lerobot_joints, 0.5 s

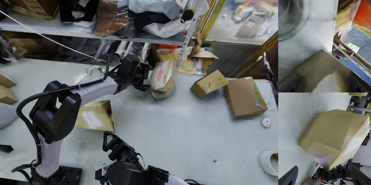R joints 80 91 42 15 30 -81, 156 85 121, 62 63 -47, 21 45 87, 88. L joints -30 130 88 2 19 -109, 485 -33 57, 47 -64 -61, 75 -8 66, 87. Camera 99 -20 700, 41 5 -91, 11 -99 0
{"right_j1.pos": 79.8, "right_j2.pos": 91.1, "right_j3.pos": 42.1, "right_j4.pos": 15.5, "right_j5.pos": 30.3, "right_j6.pos": -81.2, "right_grip.pos": 96, "left_j1.pos": -30.1, "left_j2.pos": 130.0, "left_j3.pos": 87.9, "left_j4.pos": 1.7, "left_j5.pos": 18.7, "left_j6.pos": -108.8, "left_grip.pos": 94}

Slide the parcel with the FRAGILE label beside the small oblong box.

{"right_j1.pos": 79.9, "right_j2.pos": 107.1, "right_j3.pos": 55.3, "right_j4.pos": 12.9, "right_j5.pos": 24.5, "right_j6.pos": -97.6, "right_grip.pos": 95, "left_j1.pos": -30.2, "left_j2.pos": 130.0, "left_j3.pos": 87.9, "left_j4.pos": 1.7, "left_j5.pos": 18.5, "left_j6.pos": -108.9, "left_grip.pos": 94}
